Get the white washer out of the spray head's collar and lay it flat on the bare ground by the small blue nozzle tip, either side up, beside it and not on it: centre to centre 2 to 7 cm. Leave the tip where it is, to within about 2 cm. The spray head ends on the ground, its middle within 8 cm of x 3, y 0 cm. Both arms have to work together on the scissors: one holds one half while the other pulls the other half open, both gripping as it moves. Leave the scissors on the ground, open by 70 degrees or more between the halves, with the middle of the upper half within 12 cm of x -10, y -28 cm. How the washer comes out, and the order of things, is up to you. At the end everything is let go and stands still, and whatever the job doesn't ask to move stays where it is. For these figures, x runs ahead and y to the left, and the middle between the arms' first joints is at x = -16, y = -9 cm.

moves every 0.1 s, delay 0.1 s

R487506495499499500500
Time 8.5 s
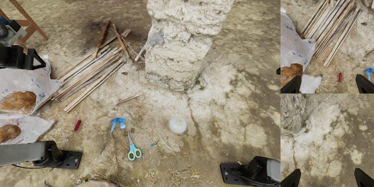C558 R621579318502586551600503492092 L397582337506586551600498493092

R475511490498498500500
R466515486498498500491
R465512484500499499491
R466512484500501499495
R477509488500503500500
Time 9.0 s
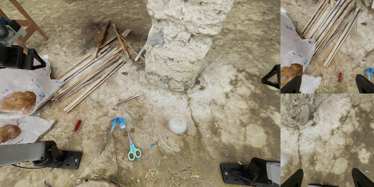C558 R608585314498588547600502501084 L397582337506586551600498493092

R479510490500504500494
R475512489500504499494
R469514486500503500500
R478509490501504500500
R479509490501505500493
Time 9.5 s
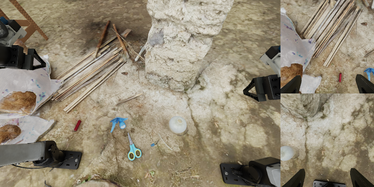C558 R595591309496590543600501506078 L397582337506586551600498493092

R475511490500504500493
R470514488500503500500
R479510492501505500500
R478510492501506500494
R474511491501505500494
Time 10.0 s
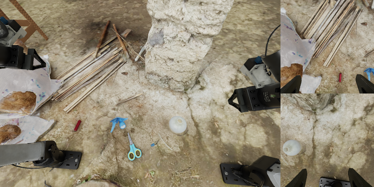C558 R582596303496592540599500511070 L397582337506586551600498493092

R468516490500504500500
R477513494500505500500
R477513494500505500494
R473513492500504500494
R467517490499502500500
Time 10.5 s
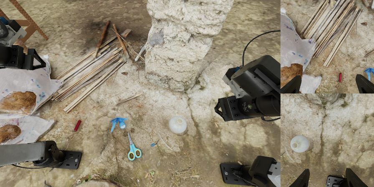C558 R570602298495593537599499514061 L397582337506586551600498493092

R476514493500504500500
R476513493500504500494
R472513492501503501494
R465516490500502501500
R474513493
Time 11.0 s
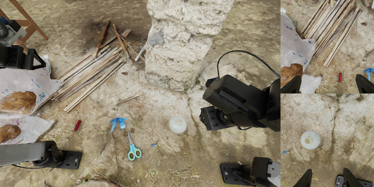C558 R556608292495594534598499517055 L397582337506586551600498493092

R475513493500503500493
R470512492500502501493
R464514490500500501500
R470509493
R468506493501501503494
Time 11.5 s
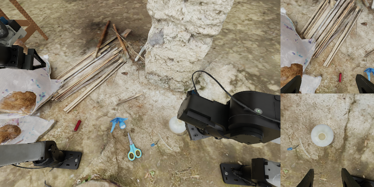C558 R545616287497595530598496521048 L397582337506586551600498493092

R463504493501501504494
R457507491500500504500
R466505493500501503500
R465505492499501504494
R461505490499500505494
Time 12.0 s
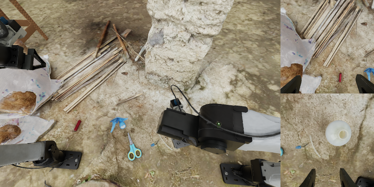C558 R533622283498596528597495524041 L397582337506586551600498493092

R455509488499499505500
R465507490499500504500
R465507490498500503494
R461506489498500504494
R455509486498499504500
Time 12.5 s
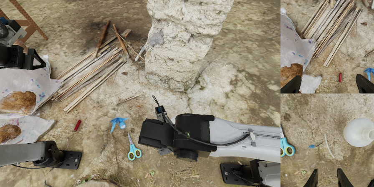C558 R522627279497597526596496527034 L397582337506586551600498493092

R464508488498499503500
R464510489498499504493
R462511489498499504493
R459514487498498504500
R466512489498499503500
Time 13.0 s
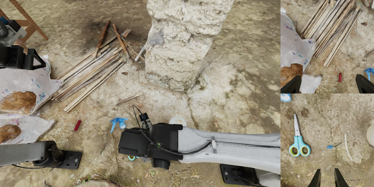C558 R507633274495597522595497532025 L397582337506586551600498493092

R476515493499500503500
R483515497499501504500
R488516498499501503500
R494518497
R499520497
